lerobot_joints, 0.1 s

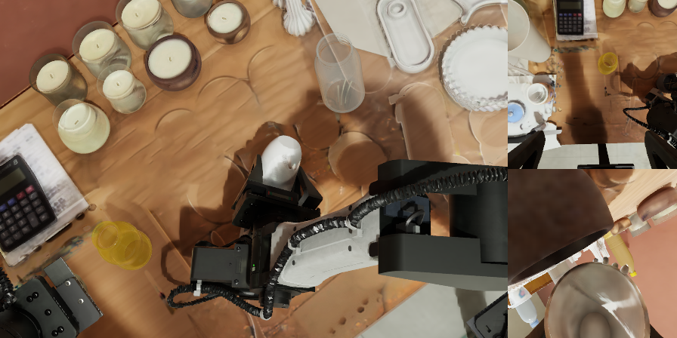R joints 52 111 62 -27 69 -72, 341 -39 98, 79 -51 -36, 62 61 50, 57. L joints 11 78 99 -83 6 11, 284 257 316, 46 -2 -89, -4 -100 0, 93. Camera 6 10 919, 40 -3 -92, -55 -80 -22
{"right_j1.pos": 52.1, "right_j2.pos": 111.4, "right_j3.pos": 62.2, "right_j4.pos": -27.1, "right_j5.pos": 68.6, "right_j6.pos": -72.2, "right_grip.pos": 61, "left_j1.pos": 10.8, "left_j2.pos": 78.3, "left_j3.pos": 98.6, "left_j4.pos": -83.3, "left_j5.pos": 5.9, "left_j6.pos": 11.5, "left_grip.pos": 99}

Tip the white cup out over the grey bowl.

{"right_j1.pos": 51.9, "right_j2.pos": 111.2, "right_j3.pos": 61.9, "right_j4.pos": -26.8, "right_j5.pos": 68.6, "right_j6.pos": -72.0, "right_grip.pos": 18, "left_j1.pos": 10.8, "left_j2.pos": 78.3, "left_j3.pos": 98.6, "left_j4.pos": -83.3, "left_j5.pos": 5.9, "left_j6.pos": 11.5, "left_grip.pos": 100}
